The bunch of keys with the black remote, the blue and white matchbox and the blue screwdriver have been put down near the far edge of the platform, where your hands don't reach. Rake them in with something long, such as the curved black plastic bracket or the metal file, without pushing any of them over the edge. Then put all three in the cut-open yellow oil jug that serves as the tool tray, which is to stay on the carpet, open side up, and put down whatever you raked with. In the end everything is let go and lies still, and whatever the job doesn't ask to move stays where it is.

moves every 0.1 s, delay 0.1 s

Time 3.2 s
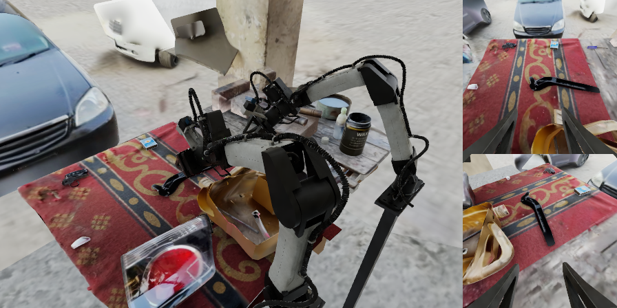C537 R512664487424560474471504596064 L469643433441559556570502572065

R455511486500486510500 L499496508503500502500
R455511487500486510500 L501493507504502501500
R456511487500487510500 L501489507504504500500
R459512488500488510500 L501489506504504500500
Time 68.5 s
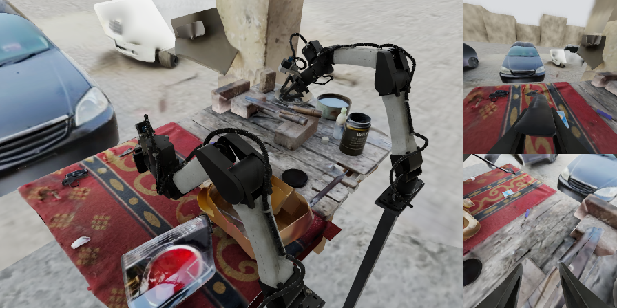C537 R551643539423564497496499600054 L434640448448507585584491553033

L474512497497503498490
L473514494497502497490
L472514496497503497490
L466512497497503498490
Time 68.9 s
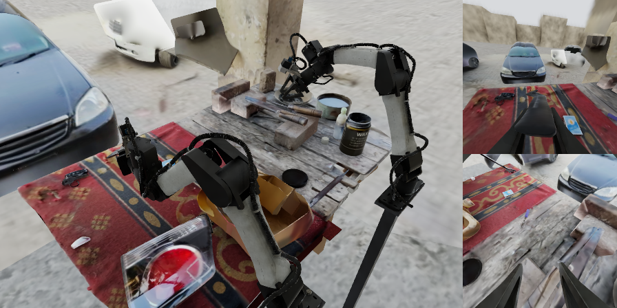C537 R551643539423564497496499600054 L421640446448506585585491553033

L474513497497502497490
L473515495497502496490
L472516497497502496490
L465516497498502496490
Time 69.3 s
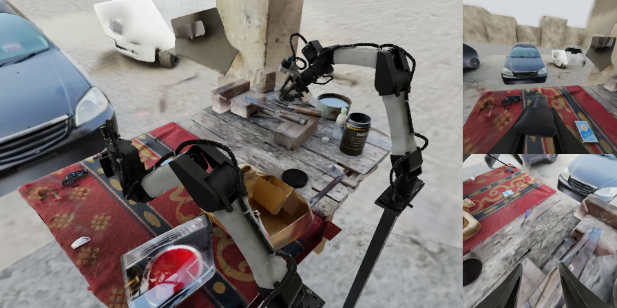C537 R551643539423564497496499600054 L411640444447506585584491553033

L474517496497502495490
L473519494497501495490
L471518496497502495490
L467517498497502496490
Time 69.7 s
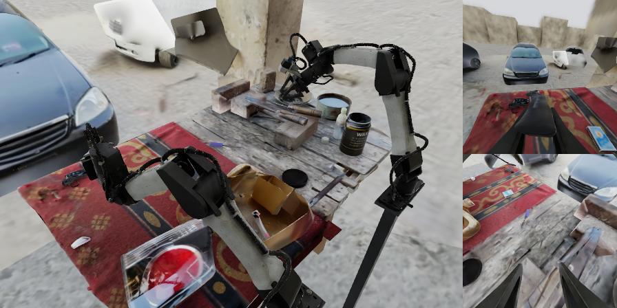C537 R551643539423564497496499600054 L400641442447506584584490554033

L467522496496501495490
L469527495495500493490
L481532503493499492490
L491537510492498491490
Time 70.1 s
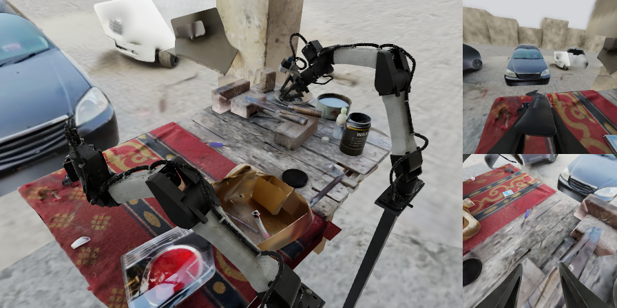C537 R551643539423564497496499600054 L388642440446505584583491555033

L498540511491499490490
L499540510491498490490
L500519504492498493490
L501498497494498496490
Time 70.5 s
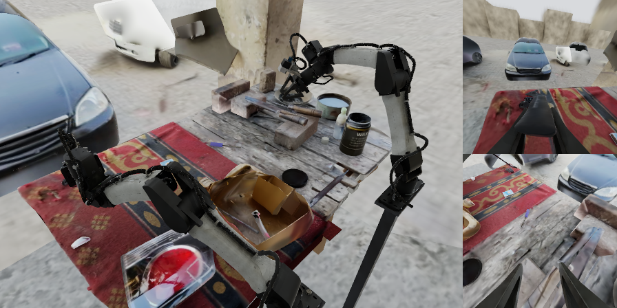C537 R551643539423564497496499600054 L385648441445513583582488556033

L507487495497501499490
L514483494499503501490
L523483489498504500490
L528484481498503499490
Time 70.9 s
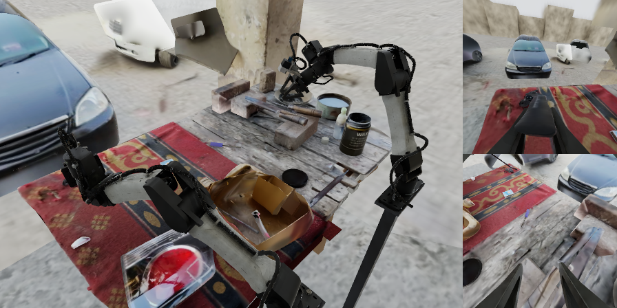C537 R551643539423564497496499600054 L386648440446515583582489556033

L533485474497503498490
L536487469497502498490
L538489467496502497490
L539492467496502497490
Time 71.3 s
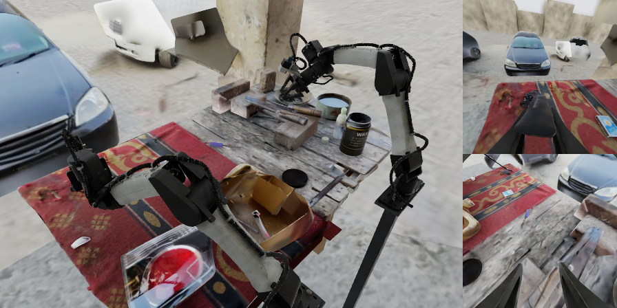C537 R551643539423564497496499600054 L395646432447519583582489556033

L529493477497502498490
L530496477497502498490
L533498475497502497490
L530499479498502497490
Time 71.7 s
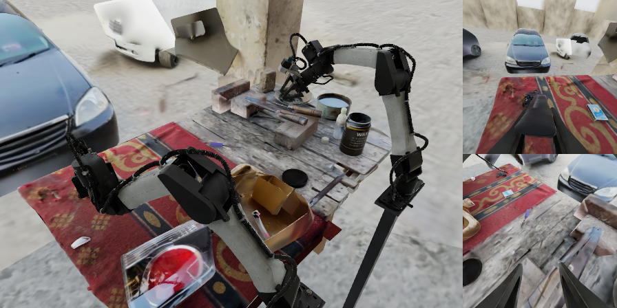C537 R551643539423564497496499600054 L402645424447521582582489556033

L532499476498502496490
L534501473498502496490
L532502478498503496490
L533503475498503496490
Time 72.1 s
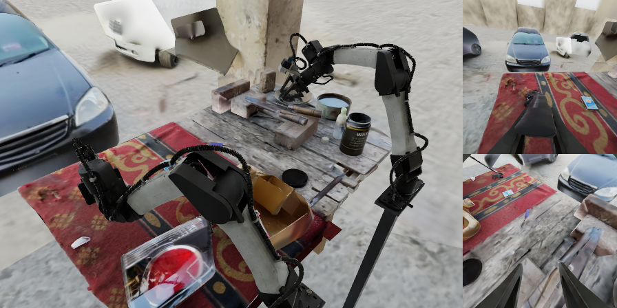C537 R551643539423564497496499600054 L409644417447523582582489556033

L535505474498503496490
L534506478498503496490
L536508476498502495490
L538510474498502495490
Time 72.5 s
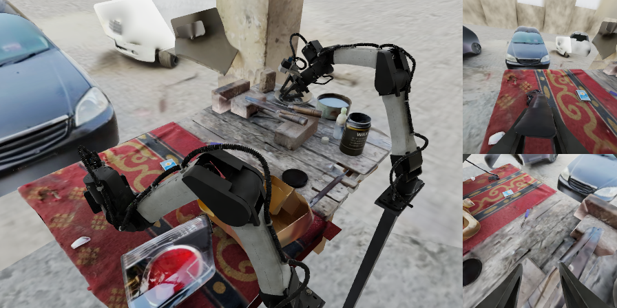C537 R551643539423564497496499600054 L417643408447523582582489556033

L536511477498503495490
L537511474498503494490
L539512473499502494490
L536513477499502494490
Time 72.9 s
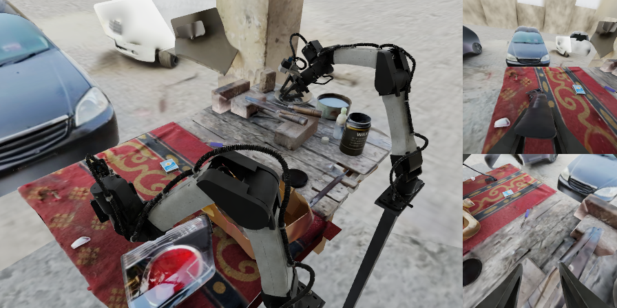C537 R551643539423564497496499600054 L424643400447524581582489556032

L533507480502502496490
L529502483504502498490
L525501487503502498490
L520490492505502502490
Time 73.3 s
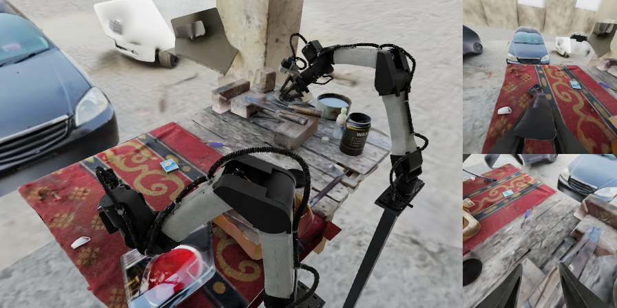C537 R551643539423564497496499600054 L430644393446522581581488557032

L516481496507503506490
L515484498508503506490
L513487497508503506490
L512492499506502504490
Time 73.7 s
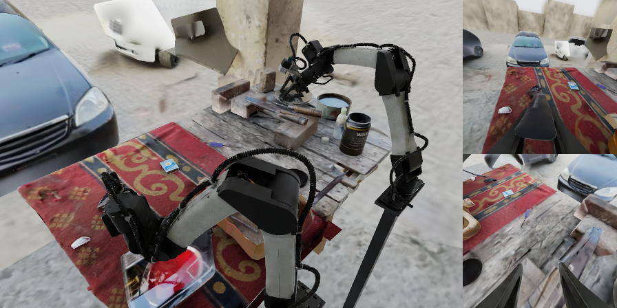C537 R551643539423564497496499600054 L432642392446517583582488556032

L511497500504502502490
L507499500
L504499499501500500490
L502500498500500500490
